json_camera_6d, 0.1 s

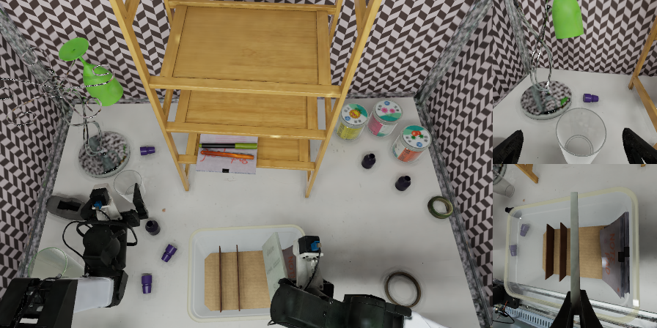R 78 240 710, -33 -2 95, 94 8 33, 8. L -319 68 889, -15 -80 58, 99 -15 5, 95. Camera 941, -1 -47 -88
{"right": {"position": [0.078, 0.240, 0.710], "rotation": [0.087, -0.996, 0.004, 0.941, 0.083, 0.327], "gripper": 0.008}, "left": {"position": [-0.319, 0.068, 0.889], "rotation": [-0.048, -0.579, -0.814, 0.987, -0.152, 0.050], "gripper": 0.095}}

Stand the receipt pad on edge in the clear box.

{"right": {"position": [0.093, 0.248, 0.729], "rotation": [0.075, -0.997, -0.007, 0.973, 0.072, 0.219], "gripper": 0.004}, "left": {"position": [-0.319, 0.068, 0.889], "rotation": [-0.048, -0.579, -0.814, 0.987, -0.152, 0.050], "gripper": 0.095}}
